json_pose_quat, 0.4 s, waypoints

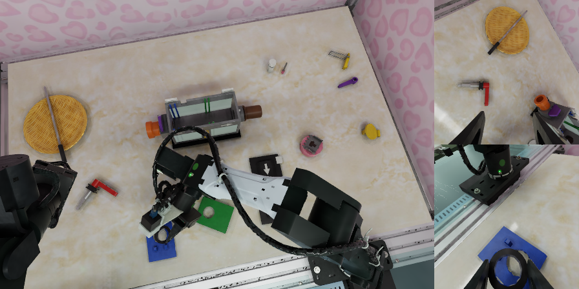R 164 133 59, -60 64 -48, 78 61 -15, 42. L 309 290 223, 59 12 -80, 68 -60 41, 52. Camera 156 3 767, 27 -6 -96, -21 -98 0
{"right": {"position": [0.164, 0.133, 0.059], "rotation": [0.484, -0.410, -0.756, -0.161], "gripper": 0.042}, "left": {"position": [0.309, 0.290, 0.223], "rotation": [0.085, 0.842, 0.437, 0.304], "gripper": 0.052}}

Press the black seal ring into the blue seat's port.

{"right": {"position": [0.164, 0.147, 0.043], "rotation": [0.469, -0.349, -0.787, -0.197], "gripper": 0.030}, "left": {"position": [0.309, 0.290, 0.222], "rotation": [0.085, 0.841, 0.437, 0.307], "gripper": 0.051}}
